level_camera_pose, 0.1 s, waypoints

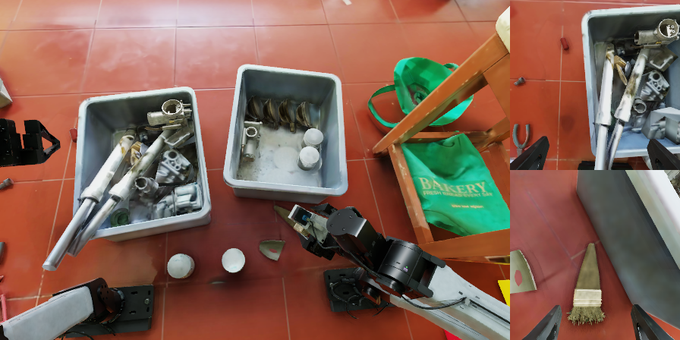R 163 638 123, -42 77 48, 50 -24 83, 69. L -375 409 203, -3 90 43, 99 -2 11, 95. Camera 719, 4 92 38, 100 -5 0
R541659281458577548550476583069 L406602301497590543599498511095

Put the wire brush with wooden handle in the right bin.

R539661282454574549550476583070
